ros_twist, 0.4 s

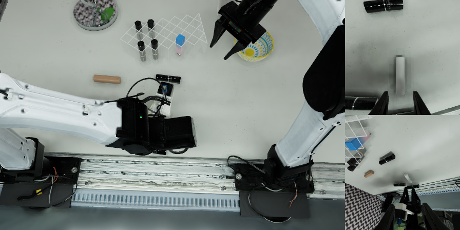R 268 -146 184, -22 41 -89, -62 -76 -20, 40. L 115 -9 55, 48 -14 -86, -25 -97 2, 35. Camera -118 -41 699, 38 1 -92, 4 -100 1

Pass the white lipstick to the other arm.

right_twist: {linear: {x: 0.000, y: 0.000, z: 0.000}, angular: {x: 0.00, y: 0.01, z: 0.00}}
right_gripper: {position: 0.041}
left_twist: {linear: {x: 0.001, y: 0.002, z: -0.008}, angular: {x: 0.01, y: 0.00, z: 0.00}}
left_gripper: {position: 0.036}
